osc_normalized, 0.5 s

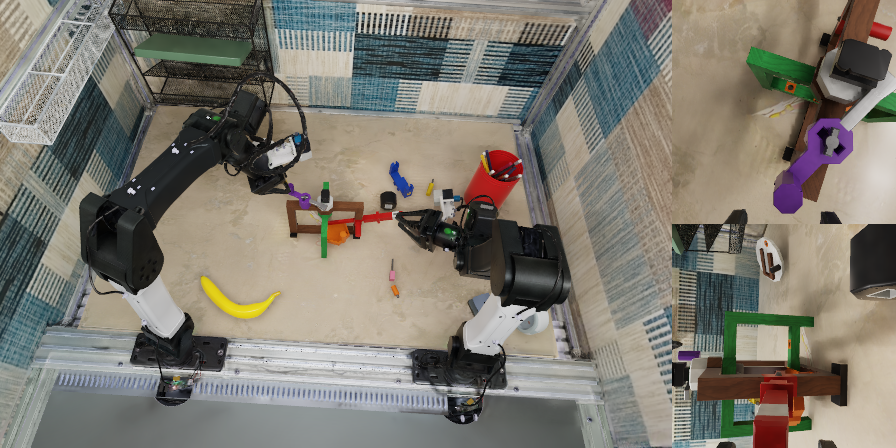R 319 -178 93, 44 87 -22, 3 -26 -97, 36. L 337 103 197, 16 -47 -87, -94 -35 2, 33. Camera -184 -28 946, 49 1 -87, 6 -100 2

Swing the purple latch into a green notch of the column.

[0.043, 0.076, -0.018, -0.007, 0.006, -0.005, 0.20, 0.019, -0.041, -0.077, 0.000, 0.000, 0.000, 0.27]
